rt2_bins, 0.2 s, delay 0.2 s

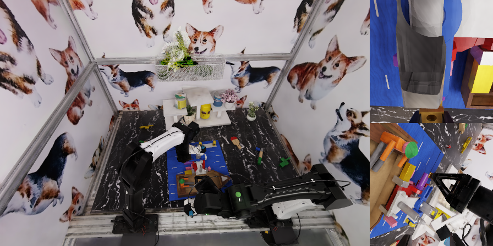R 115 14 196, 73 37 -58, 37 50 79, 33. L 270 80 106, 0 1 -100, -99 -14 0, 20. Camera -145 74 863, 66 -1 -75, -3 -100 -2

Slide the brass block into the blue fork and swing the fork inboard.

0 128 128 128 128 128 128 158 129 128 128 127 127 127 255
